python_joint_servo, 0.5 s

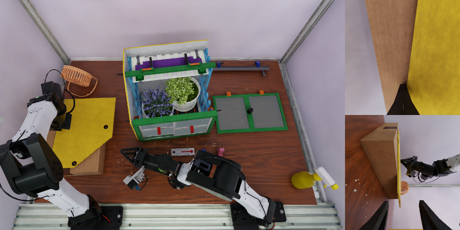R joints 64 132 54 79 -6 -90, 218 198 86, 33 94 1, 0 -1 100, 51. L joints 19 107 78 -52 -27 17, 334 496 81, -2 48 -88, 6 -87 -48, 0. Camera 9 11 875, 42 0 -91, -2 -100 -1
right.servo_j([1.117, 2.309, 0.943, 1.379, -0.101, -1.568])
right.gripper.move(0.051)
left.servo_j([0.330, 1.863, 1.360, -0.903, -0.476, 0.293])
left.gripper.move(0.000)

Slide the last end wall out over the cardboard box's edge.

right.gripper.move(0.052)
left.servo_j([0.265, 1.834, 1.343, -0.960, -0.447, 0.234])
